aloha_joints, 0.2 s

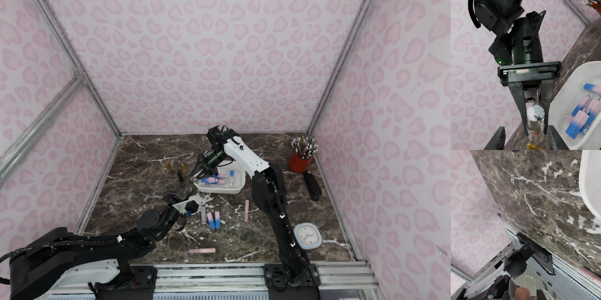R joints 31 133 126 -76 -56 39, 330 65 177, -39 74 -54, -26 -66 -71, 23. L joints -55 69 14 60 -25 52, 257 69 218, 87 -49 5, -29 -59 -75, 40. Camera -115 -56 885, 64 -1 -77, -1 -100 1
[-0.961, 1.206, 0.237, 1.042, -0.437, 0.903, 0.42, 0.547, 2.326, 2.206, -1.328, -0.985, 0.688, 0.24]

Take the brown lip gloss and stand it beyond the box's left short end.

[-0.956, 1.196, 0.213, 1.099, -0.397, 0.919, 0.41, 0.534, 2.275, 2.213, -1.344, -1.029, 0.707, 0.00]
